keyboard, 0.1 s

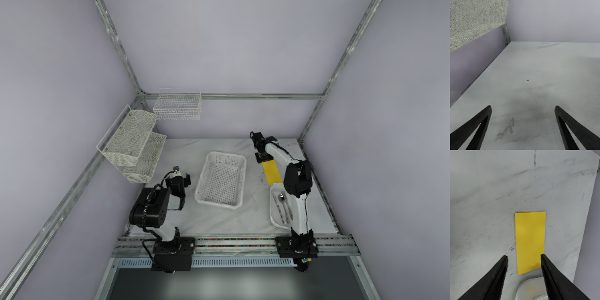R 270 799 596, 32 91 27, 94 -35 7, 51. L -291 831 491, -31 40 86, 95 11 29, 94. Camera 900, 0 76 65, 100 -1 0

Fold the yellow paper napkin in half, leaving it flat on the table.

R> f1
